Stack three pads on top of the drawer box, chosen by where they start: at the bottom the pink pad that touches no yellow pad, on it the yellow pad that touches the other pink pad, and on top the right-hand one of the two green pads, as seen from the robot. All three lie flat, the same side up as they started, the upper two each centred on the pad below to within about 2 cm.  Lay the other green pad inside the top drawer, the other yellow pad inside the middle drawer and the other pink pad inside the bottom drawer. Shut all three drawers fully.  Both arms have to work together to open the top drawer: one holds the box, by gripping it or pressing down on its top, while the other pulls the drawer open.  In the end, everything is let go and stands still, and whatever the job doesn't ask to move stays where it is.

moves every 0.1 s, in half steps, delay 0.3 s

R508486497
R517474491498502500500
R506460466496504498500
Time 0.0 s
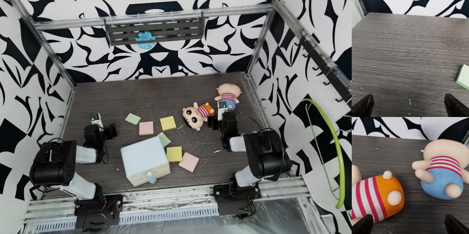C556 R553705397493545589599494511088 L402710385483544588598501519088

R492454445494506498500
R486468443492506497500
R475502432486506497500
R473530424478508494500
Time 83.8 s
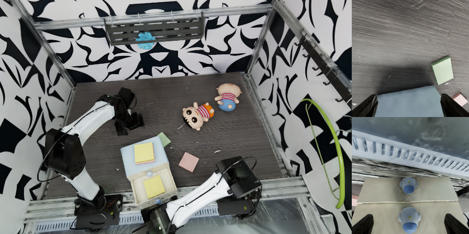C556 R480703287480587545407498463087 L449698369518598505593481532078

R478500557504496496500 L572524481460476495500
R475498566504496496500 L576530475458474497500
R471494570504494498500 L574532469454472499500
R476494560504494498500 L562526472460476501500
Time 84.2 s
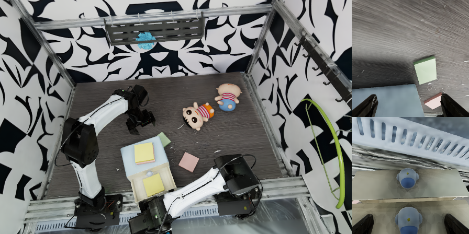C556 R478704294481587546406498465087 L462701372522597494588483545078

R476494558504494498500 L550534470462478501500
R478494553502492498500 L537536465464480503500
R478494553502494498500 L532536466466482504500
R483494539502494498500 L524528470472486504500
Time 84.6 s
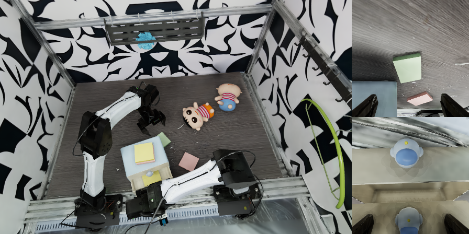C556 R474704304482586547406499466087 L474706373526595483582487556078

R486496525502494498500 L514528469478492504500
R487496519500494498500 L506528470482494505500
R487496519 L504530472484496505500
R488496521 L502534474486498505500
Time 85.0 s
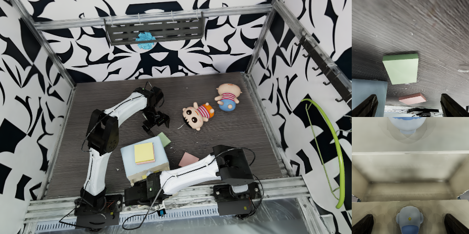C556 R472704311481586548406499465087 L478710372528593475577493563078

R489496517 L502538474486498505500
R489496515 L502538472486500505500
R487496515 L502540470486500505500
R487496515 L500540470486500505500
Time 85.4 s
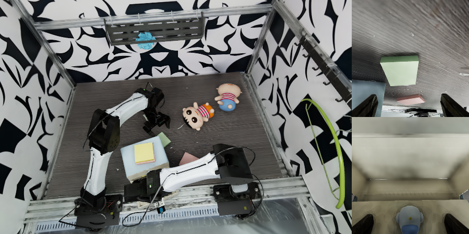C556 R471704313481586548407499464087 L479712372529592474576494565078

R487496511 L500534468486500505500
R487496507 L500526470488500505500
R488496505 L500522470488500505500
R487496507 L498520470486500505500
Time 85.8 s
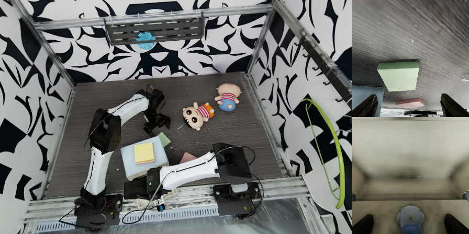C556 R471704315481586548407499464087 L479715372529592474576495565078

R489496507 L498520468486500505500
R493500508 L498520468486500505500
R498502504 L498518470488500505500
L497512480490500503500
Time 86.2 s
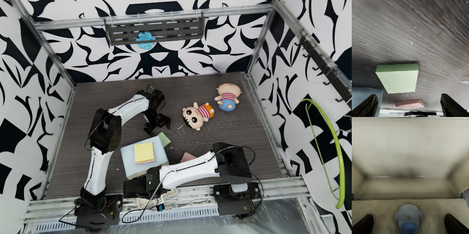C556 R470703315481586547407499463087 L479715372529592474576495565078

L497504488494500502500
L496500496
L496498498
hold
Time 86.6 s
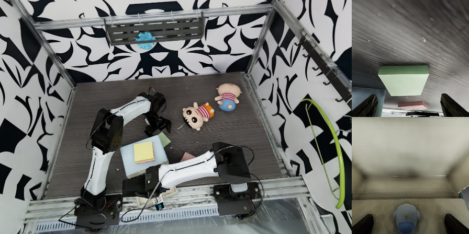C556 R469703316481586546407499463087 L479718369528591469576499565078

hold
hold
hold
hold
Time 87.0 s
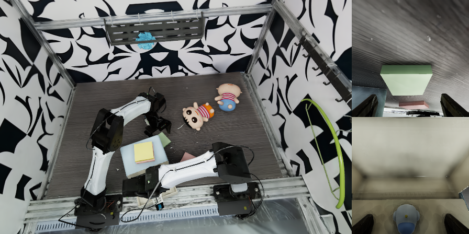C556 R469703316481586547407499463087 L479718368527591468576500565078

R505498492
R507496482
R523488458500502502500
R538478439496504502500
R565476434486508505500
R588472450475516510500
R586478470475518510500
R591486484469522508500
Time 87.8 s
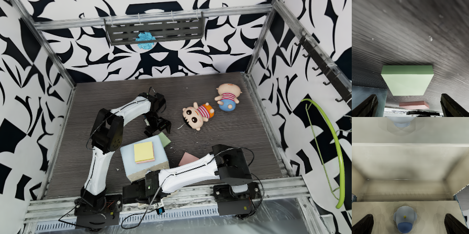C556 R470703310480586547407499463087 L479718368527591468576500565078

R593500491467524508500
R593506493466522504500
R592504503466526506500
R590504506463528507500
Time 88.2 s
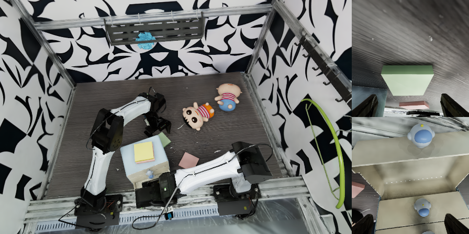C556 R482698307477588542405490470087 L479718368527591468576500565078

R582510504466526504500
R582514510464528503500
R579516514462530503500
R566518507468524500500
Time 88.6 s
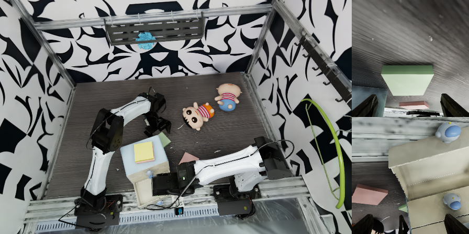C556 R495698311478592534403483485087 L479718368527591468576500565078

R557520510466524500500
R549524516464528499500
R548534529460534495500
R538534533458534495500
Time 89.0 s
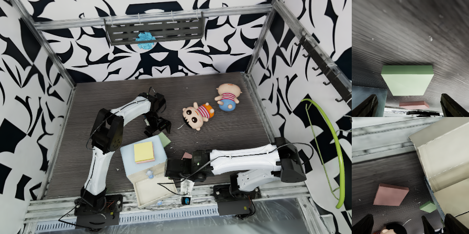C556 R505698318481594527402479503087 L479718368527591468576500565078

R518538527456530493500
R502542524454528493500
R485540513458522495500
R474534504464518499500
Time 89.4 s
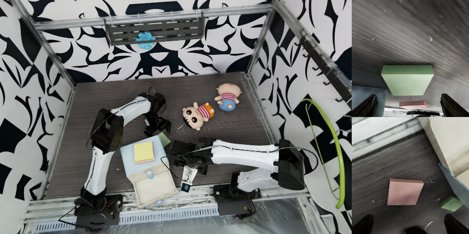C556 R512702328489598518405484528087 L479718368527591468576500565078

R472526492472512504500
R479524484479506507500
R483520481483504509500
R485520481487502509500
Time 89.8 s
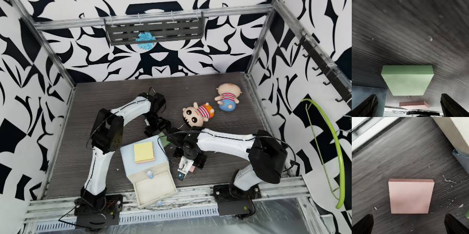C556 R512710334499600503410498543087 L479718368527591468576500565078

R491522479487502507500
R496524476488502505500
R500526474486502503500
R500526474486502503500
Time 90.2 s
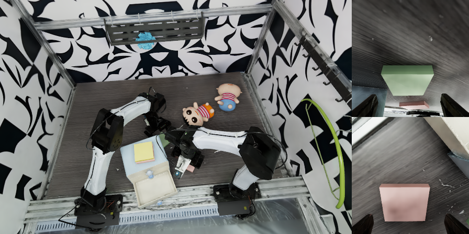C556 R510713335498600500411498545087 L479718368527591468576500565078

R500524474486502503500
R502518474486502503500
R502512474488502503500
R502508474488502503500
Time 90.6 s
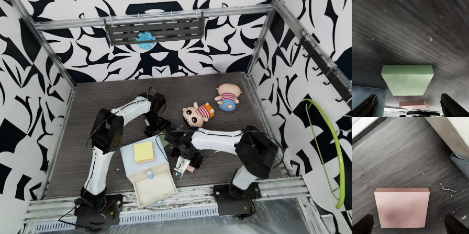C556 R509716335498600500411498545087 L479718368527591468576500565078

R504508474486502503500
R506508472486502503500
R506508472486502503500
R504506476488502501500
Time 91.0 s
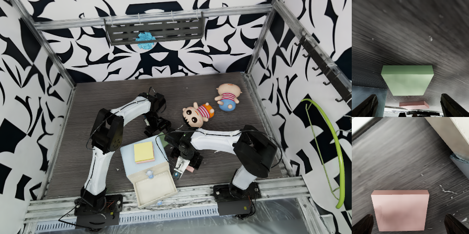C556 R509717336497600500411498545087 L479718368527591468576500565078

R499500484492502503500
R499498490
R500498494
hold
